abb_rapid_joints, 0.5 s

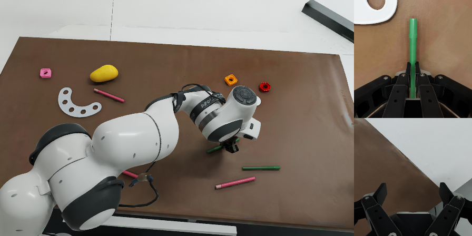R joints 8 -18 -53 -132 -16 119 13, 328 -752 157, 0 1 -100, -72 -69 0, 87. L joints -58 38 0 -86 0 123 8, 412 -171 13, 0 0 -100, -90 -44 0, 9. Camera 14 -5 929, 48 2 -87, 6 -100 1
T_ROB_R: MoveAbsJ [8.2,-17.6,-52.7,-132.2,-16.1,119.4,12.7], vmax, fine, tool0;
T_ROB_R: g_MoveTo 87.1;
T_ROB_L: MoveAbsJ [-57.8,37.9,-0.4,-85.8,0.0,123.4,8.0], vmax, fine, tool0;
T_ROB_L: g_MoveTo 8.8;

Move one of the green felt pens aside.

T_ROB_L: MoveAbsJ [-55.7,34.8,-0.1,-86.2,-0.2,120.7,10.5], vmax, fine, tool0;
T_ROB_L: g_MoveTo 0.0;
